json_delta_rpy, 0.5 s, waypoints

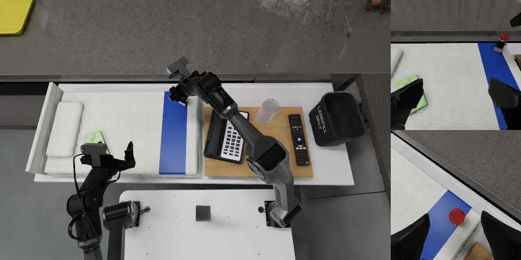R 438 65 227, 48 40 -78, 63 -77 -1, 75. L 212 283 240, 84 -3 -54, -4 -100 -1, 95. Camera 13 -9 933, 34 3 -94, -1 -100 -4

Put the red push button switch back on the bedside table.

{"right": {"position": {"x": 8.3, "y": 7.8, "z": -85.7}, "rotation": {"roll": -2.6, "pitch": 3.3, "yaw": 0.0}}, "left": {"position": {"x": 0.1, "y": 0.1, "z": 0.2}, "rotation": {"roll": 0.1, "pitch": 0.1, "yaw": 0.0}}}
